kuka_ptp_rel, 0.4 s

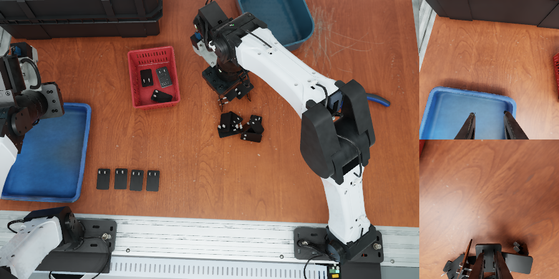R joints 37 128 108 -64 1 -6, 367 -31 59, 7 5 -100, 68 -73 1, 14. L joints 10 65 43 -33 0 0, 293 350 131, 56 10 -82, 17 -99 0, 30. Camera 8 4 855, 26 -1 -96, 4 -100 2

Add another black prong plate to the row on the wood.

R: PTP_REL {A1 0.06, A2 0.07, A3 -0.42, A4 0.58, A5 0.30, A6 -0.02}
R: GRIP(6.1)
L: GRIP(30.3)
